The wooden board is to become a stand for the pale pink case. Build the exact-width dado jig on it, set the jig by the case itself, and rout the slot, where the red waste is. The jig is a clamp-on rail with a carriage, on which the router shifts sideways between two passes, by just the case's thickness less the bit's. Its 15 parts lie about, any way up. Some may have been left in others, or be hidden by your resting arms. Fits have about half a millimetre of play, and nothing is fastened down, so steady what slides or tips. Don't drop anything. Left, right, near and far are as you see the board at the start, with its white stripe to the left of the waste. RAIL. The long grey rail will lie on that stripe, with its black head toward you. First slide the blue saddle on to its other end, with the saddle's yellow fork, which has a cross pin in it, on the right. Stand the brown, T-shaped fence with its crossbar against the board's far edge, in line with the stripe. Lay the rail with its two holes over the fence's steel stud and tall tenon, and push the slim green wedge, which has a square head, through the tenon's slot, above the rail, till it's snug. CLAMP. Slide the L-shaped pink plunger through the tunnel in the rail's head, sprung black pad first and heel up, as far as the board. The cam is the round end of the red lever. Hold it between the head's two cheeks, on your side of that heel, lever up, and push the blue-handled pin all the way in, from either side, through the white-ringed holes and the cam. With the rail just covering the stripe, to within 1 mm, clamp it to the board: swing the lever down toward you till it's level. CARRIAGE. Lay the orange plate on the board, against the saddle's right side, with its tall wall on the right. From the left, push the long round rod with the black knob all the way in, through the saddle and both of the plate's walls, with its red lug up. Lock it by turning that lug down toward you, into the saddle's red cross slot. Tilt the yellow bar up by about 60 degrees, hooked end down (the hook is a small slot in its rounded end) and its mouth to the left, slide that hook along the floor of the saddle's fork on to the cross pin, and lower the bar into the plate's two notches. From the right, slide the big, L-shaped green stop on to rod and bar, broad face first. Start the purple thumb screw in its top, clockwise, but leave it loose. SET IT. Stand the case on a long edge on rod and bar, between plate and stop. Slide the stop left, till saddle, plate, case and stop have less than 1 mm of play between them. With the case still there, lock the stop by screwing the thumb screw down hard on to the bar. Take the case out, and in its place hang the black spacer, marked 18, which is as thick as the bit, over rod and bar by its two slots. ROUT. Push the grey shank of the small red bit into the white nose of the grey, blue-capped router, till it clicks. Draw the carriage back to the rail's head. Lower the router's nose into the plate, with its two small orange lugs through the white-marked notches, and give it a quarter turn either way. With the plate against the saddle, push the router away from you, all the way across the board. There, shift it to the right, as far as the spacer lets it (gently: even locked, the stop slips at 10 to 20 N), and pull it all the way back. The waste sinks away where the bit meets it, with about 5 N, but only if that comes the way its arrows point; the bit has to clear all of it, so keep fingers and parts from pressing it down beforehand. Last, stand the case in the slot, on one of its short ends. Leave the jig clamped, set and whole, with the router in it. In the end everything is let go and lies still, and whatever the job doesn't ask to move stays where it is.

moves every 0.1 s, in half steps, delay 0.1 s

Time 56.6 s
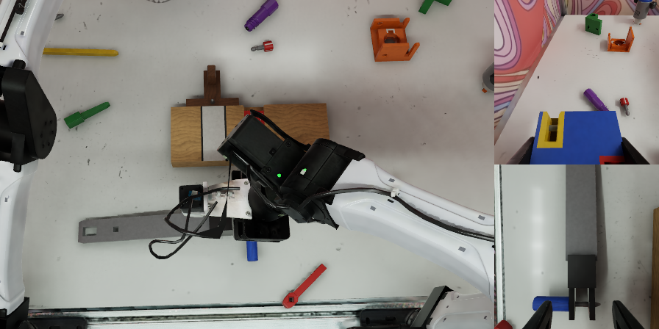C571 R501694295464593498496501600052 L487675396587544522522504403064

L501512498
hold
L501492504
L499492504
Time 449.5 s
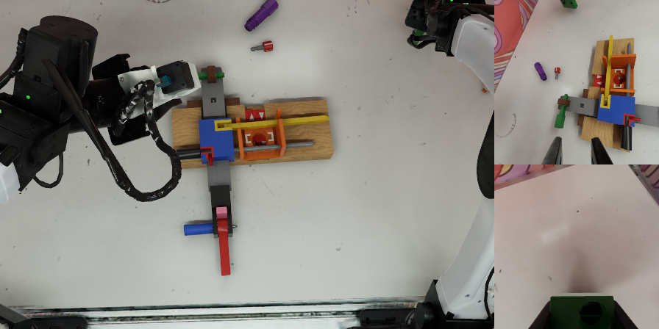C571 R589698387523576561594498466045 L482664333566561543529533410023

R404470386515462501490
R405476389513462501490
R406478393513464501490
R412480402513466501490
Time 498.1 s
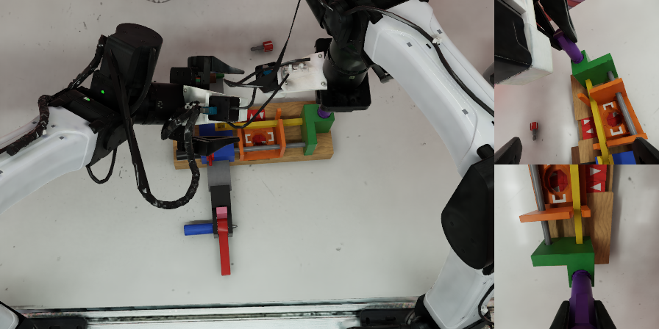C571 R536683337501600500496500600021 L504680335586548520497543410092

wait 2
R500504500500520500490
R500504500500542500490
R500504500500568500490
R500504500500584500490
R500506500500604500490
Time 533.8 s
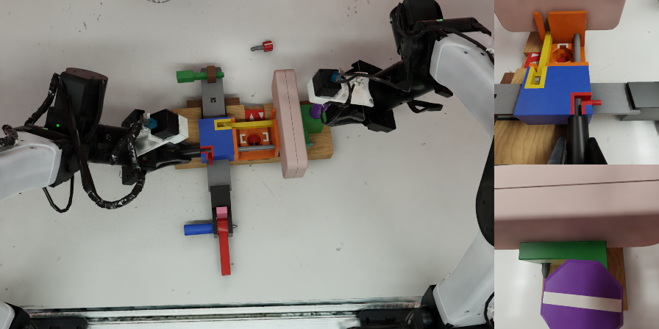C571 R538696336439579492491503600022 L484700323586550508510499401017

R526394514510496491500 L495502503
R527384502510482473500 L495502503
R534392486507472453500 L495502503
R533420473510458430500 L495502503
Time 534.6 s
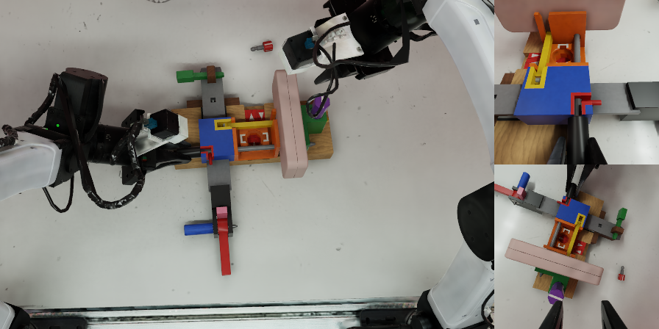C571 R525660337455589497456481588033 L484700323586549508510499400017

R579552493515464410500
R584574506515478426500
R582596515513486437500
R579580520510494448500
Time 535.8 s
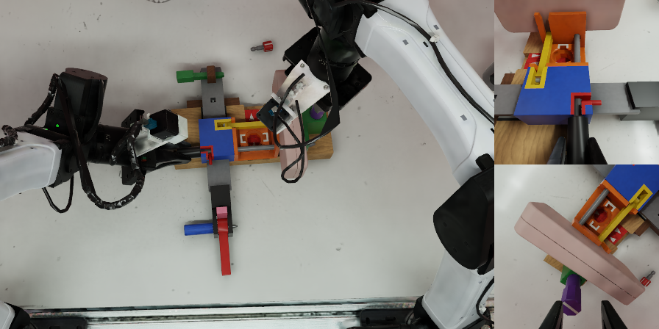C571 R527675333491600498431496572033 L484700323587549508510500400017

R535498508506502482500
R522498507505500486500
R516498504504500491500
R507498504
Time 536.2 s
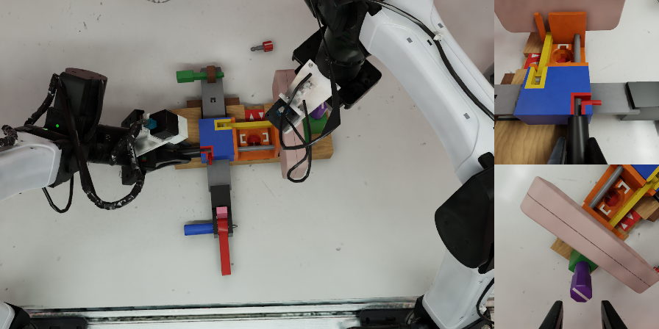C571 R533675334500600500431500573033 L484700323587549508510500400017

R503498503
hold
hold
hold
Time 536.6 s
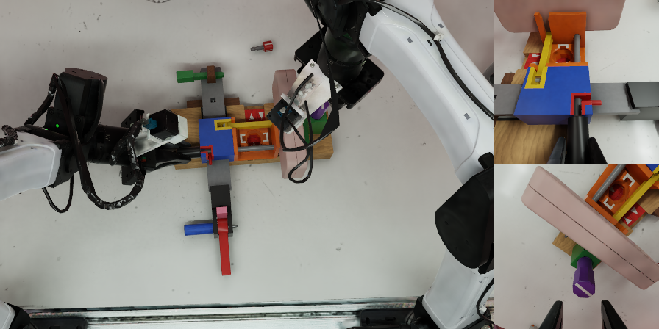C571 R534675335502600501431501572033 L484700323587549508510500400017

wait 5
R495510503
R494520508
R494530508
R495536505
R498538500
R498534500
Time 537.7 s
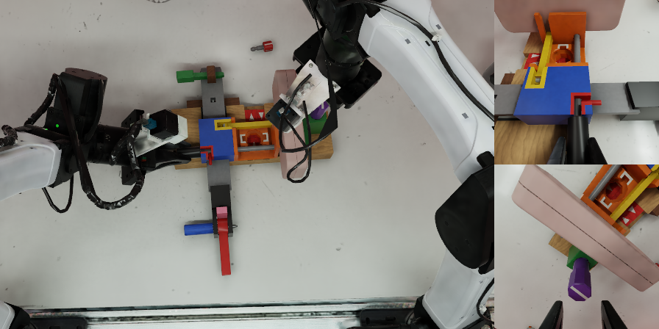C571 R533677335501600502431500572033 L484700323587549508510500400017

R496532501
R496534501
R498534499
R498530499
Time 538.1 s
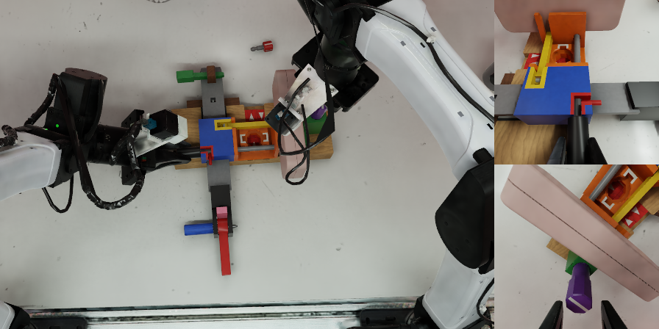C571 R533680336501600502431500572033 L484700323587549508510500400017

R498522499
R498516499
R498514499
R499514496
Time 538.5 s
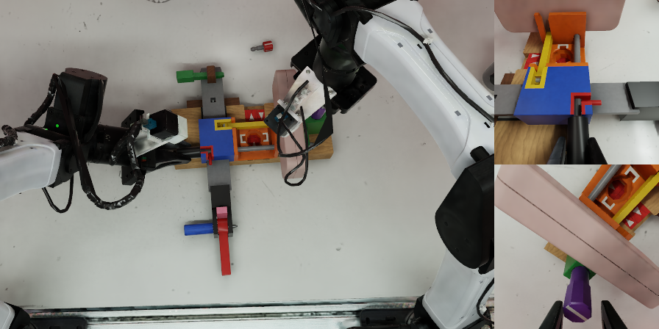C571 R533681336501600502431500572033 L484700323587549508510500400017

R499510496
R497508497
R498504499
hold
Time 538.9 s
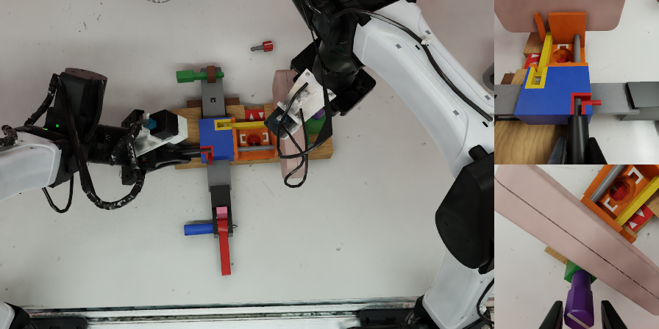C571 R533683336501600501431500572033 L484700323587549508510500400017

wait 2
R497502497
R494502493
R496502493
R499502496
R498500499500502500467
R498498499500502502467
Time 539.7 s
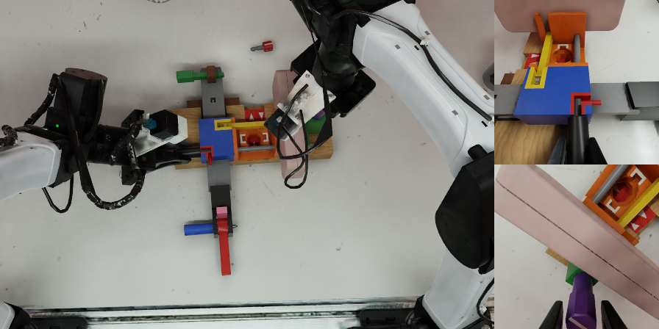C571 R533683335501600500431501572028 L484700323587549508510500400017

R498498499500502502479
R498498499500502500479
R498498499500502500479
hold
hold
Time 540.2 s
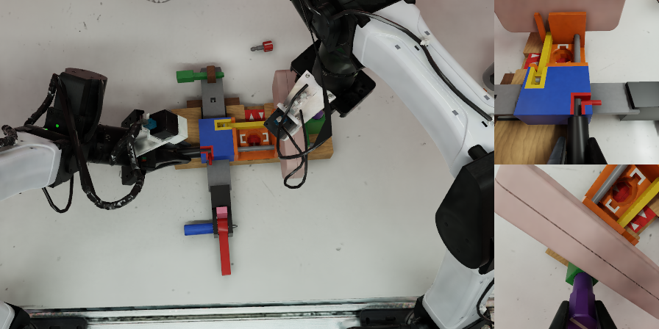C571 R533683335501600500431501573022 L484700323587549508510500400017

hold
hold
hold
hold
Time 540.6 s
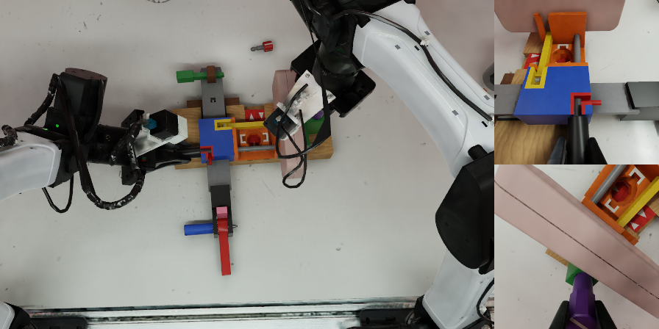C571 R533683335501600500432500573022 L484700323587549508510500400017

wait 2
R498498500500520500490
R498498500500542500490
R498500500500568502490
R498500500500586502490
R498500500500606502490
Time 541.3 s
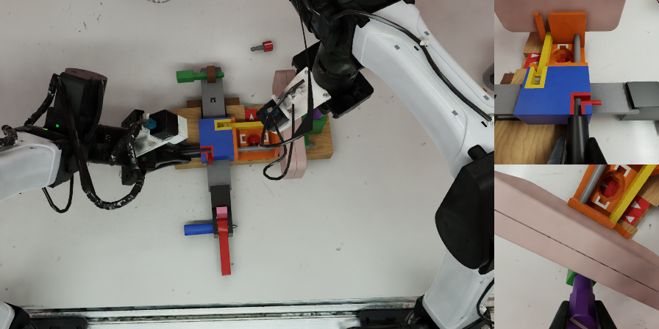C571 R533683335501600500448501585022 L484700323587549508510500400017

R500502500500622502490
R500502500500634500490
R500502502500640500490
R500504502500644500490
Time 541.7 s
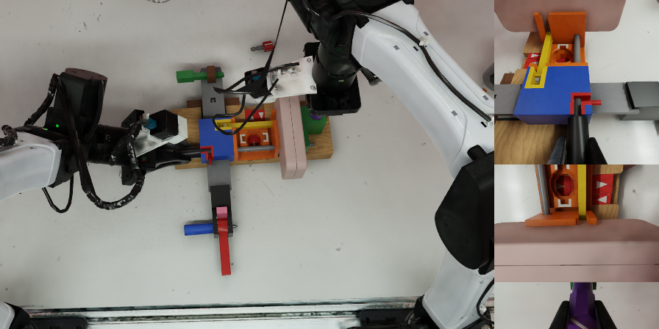C571 R533683335501600500493501600021 L484700323587549508510499400017

R500504502500644500490
R500504502500646500490
R502504501500646500490
R503506503500646500490
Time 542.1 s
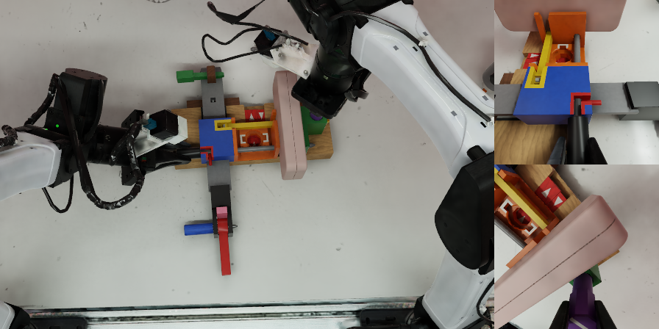C571 R533683336501600499565500576021 L484700323587549508510499400017

R502506501500646500490
R500506502500648500490
R501506504500648500490
R502506501500650500490
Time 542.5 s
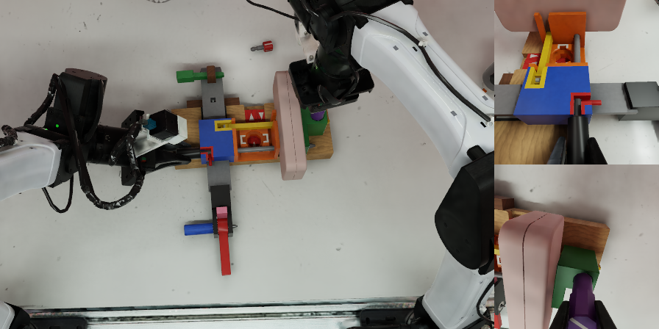C571 R533683336500600499598500518021 L484700323587549508509499400017

R500508502500650500490
R500506502500610500490
R500506502500570500490
R500504502498538500490
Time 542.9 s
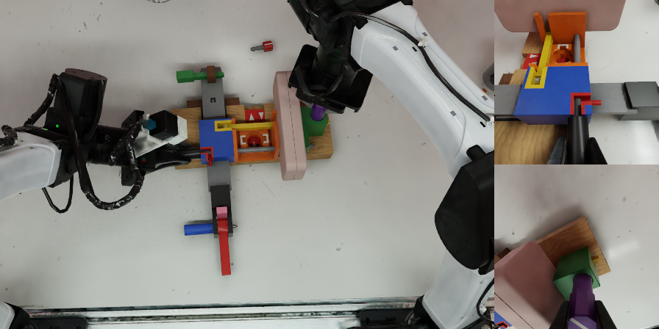C571 R534684336500600499591500459021 L484700323587549508509499400017

R500504502498522500490 L499500504
R500504502498514500490
R500504502500512500490
R500504502500508500490
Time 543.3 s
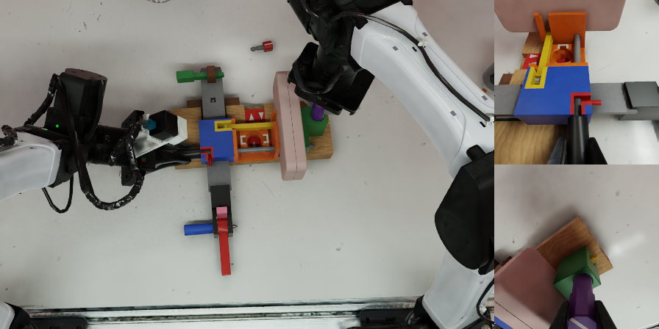C571 R534684336500600499587500450021 L484700323587549508509499400017

R500504502
R500504502
R500504502
R500504502
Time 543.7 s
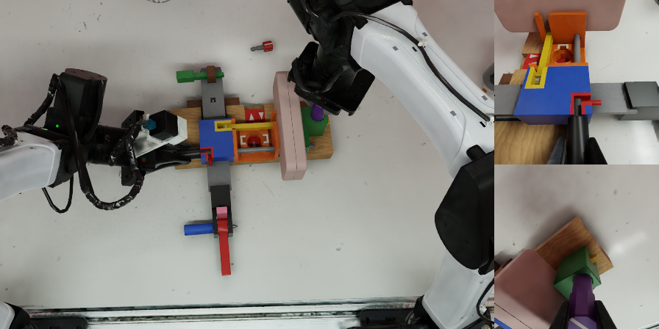C571 R534684336500600499585500447021 L484700323587549508509499400017

R500504502
R500504502
R500504502498514500490
R500504502498528500490
R500504500498548500490
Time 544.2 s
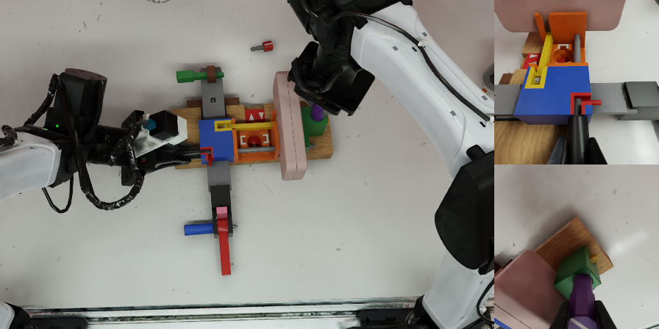C571 R534684336500600499583500445021 L484700323587549508509499400017

R498504500498560500490
R498504500500548500490
R500504500500532500490
R500502500500516500490
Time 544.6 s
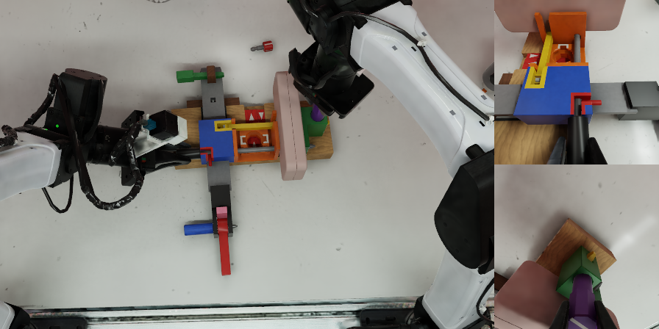C571 R535684336500600499569500427021 L484700323587549508509499400017

R500502500500508500490
hold
R498502500500514500490
R498502500500522500490
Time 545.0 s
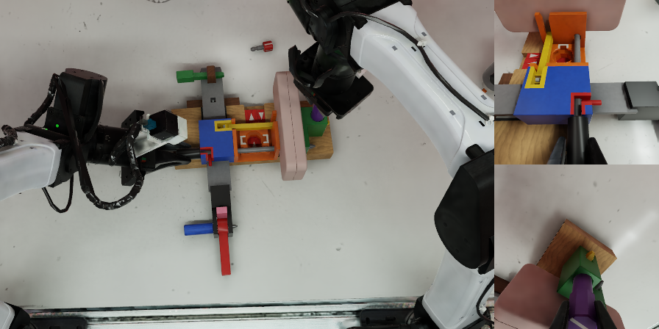C571 R535684336500600499565500424021 L484700323587549508509499400017

R498502500500532500490
R498502500500540500490
R498502500498532500490
R498502500498520500490
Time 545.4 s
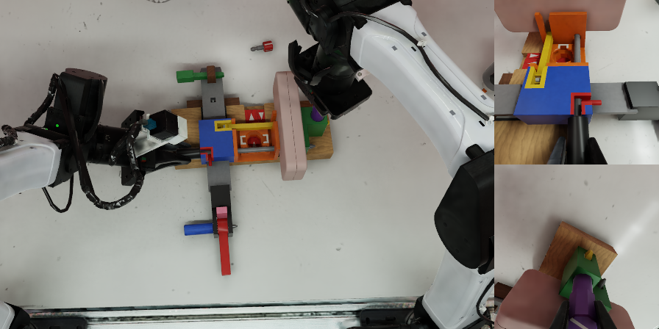C571 R535684336500600500553500415021 L484700323587549508509499400017

R498502500498510500490
hold
hold
hold
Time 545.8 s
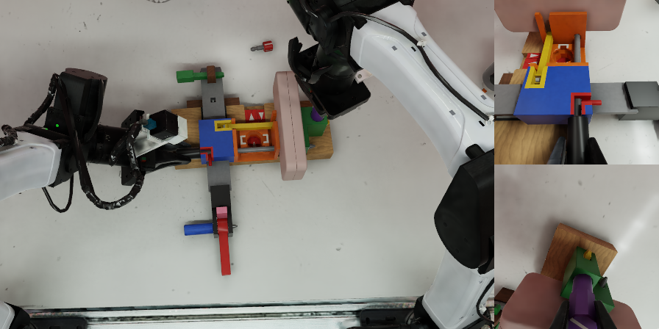C571 R535684336500600500548500412021 L484700323587549508509499400017

R498502500500510502490
R498502500500520502490
R498502500499532502490
R498502500499540502490
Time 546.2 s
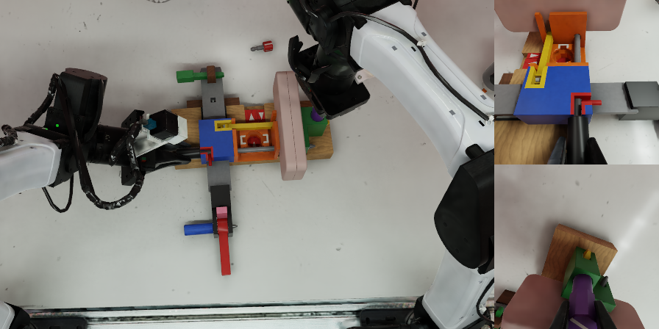C571 R535684336500600500543500410021 L484700323587549508509499400016

R498502500500532502490
R498502500500520502490
R498502500500510502490
hold
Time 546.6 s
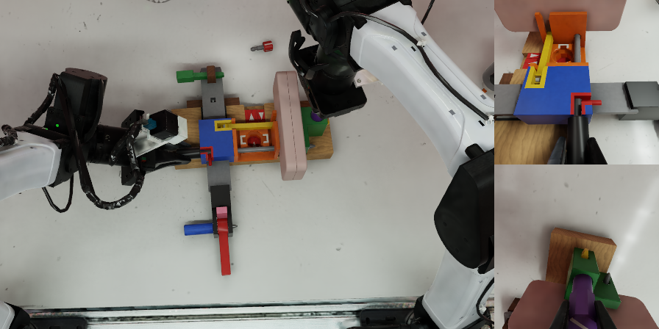C571 R535684336500600500530500405021 L484700323587549508509499400016

hold
hold
R498502499498508500490
R498502499498516500490
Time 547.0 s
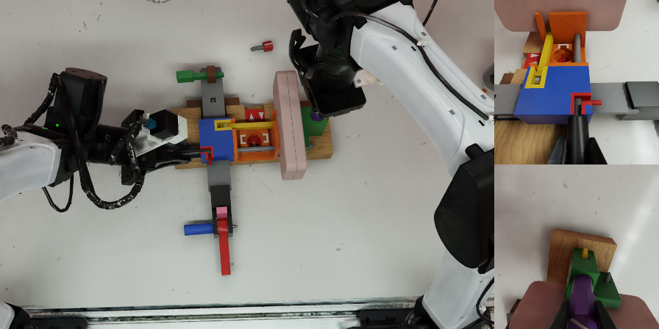C571 R535684336500600500528500404021 L484700323587549508509499400016

R498502500499524502490
R498502500499530502490
R498502499499524502490
R498502499499516502490
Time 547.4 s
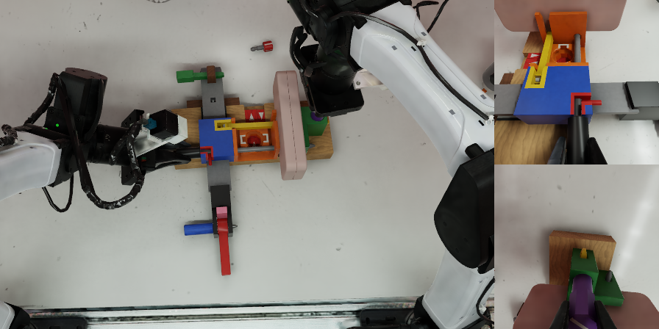C571 R535684336500600500520500402021 L484700323587549508509499400016

R498502499499508502490
R498502499
R496502499
R495502497
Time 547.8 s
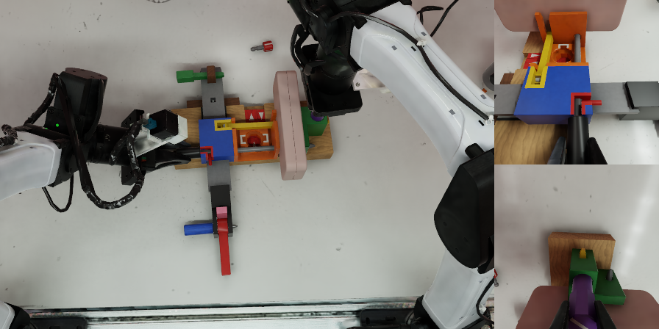C571 R535684336500600500514500401021 L484700323587549508509499400016

R496502499
R496502499
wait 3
R498502499500516500490
R498502500500532500490
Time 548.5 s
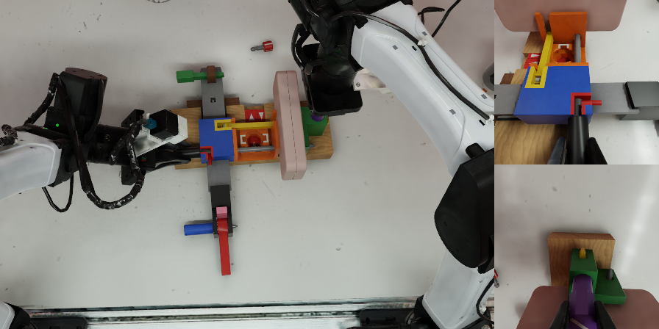C571 R535684336499600500512500401021 L484700323587549508509499400016

R500502500500530500490
R498502500500520500490
R498502500500510500490
hold
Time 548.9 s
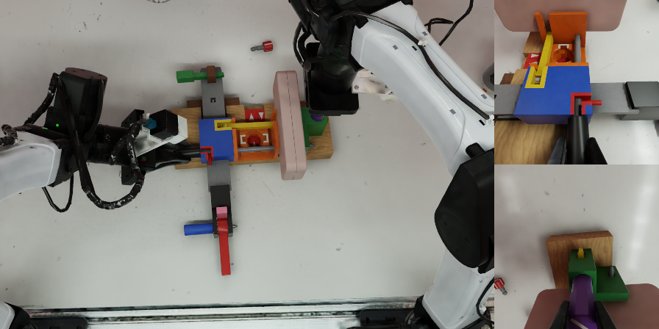C571 R535684336499600500500500400021 L484700323587549508509500400016

hold
hold
hold
R500502500500498500514
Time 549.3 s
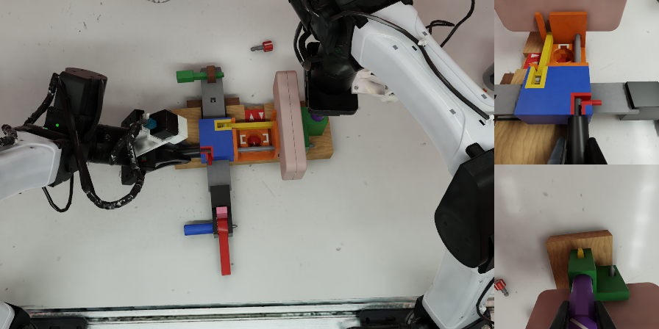C571 R535684336499600500498500400021 L484700323587549508509500400016

R500502500500498500513
R500502500500498500511
R513500501502496491500
R517498502503496489500 L501502496
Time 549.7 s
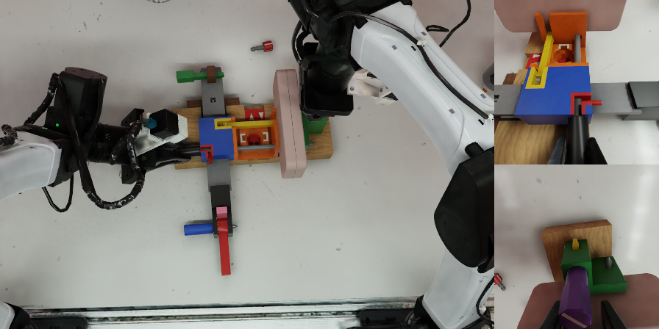C571 R532685335494600498497498400033 L484700324586549509510501400016

R519498502503496489500 L501502496
R516498500503474489500 L501502496
R512498499502450491500 L501502496
R510498498501424494500 L501500496
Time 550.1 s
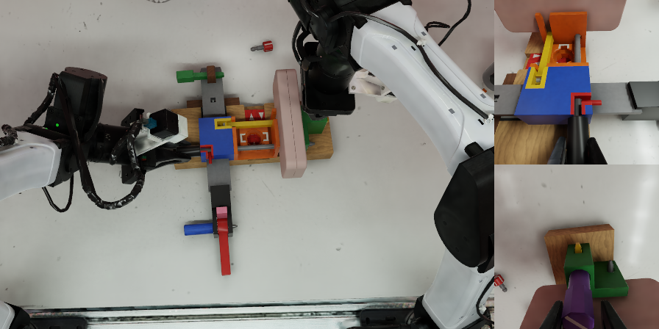C571 R533685336496600500502500400033 L484700324587549509510501400016

R505498497501406496500 L499500496
R505498497501386496500 L499502496
R503496497501372496500 L501502496
R503496497501358496500 L501500496
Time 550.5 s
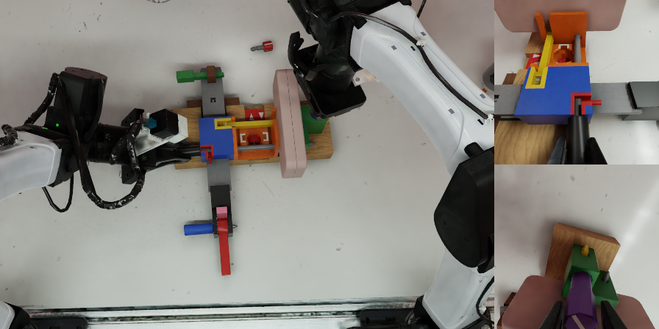C571 R534685336498600499543500410033 L484700324587549509510500400016

R503496497501350496500 L499500496
R503496497501344498500 L499500496
R504496499501342498500 L499500496
R502496500501384498500 L501502496
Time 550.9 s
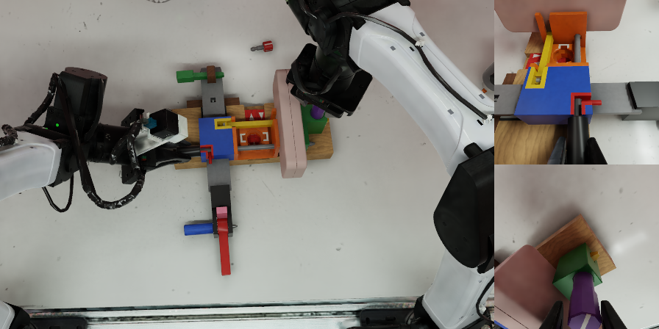C571 R534685336499600498591500458033 L484700324587549509510500400016

R502496500501426498500 L499500496
R502496500500460500500
R500496500500478500500
R500496500500488500500
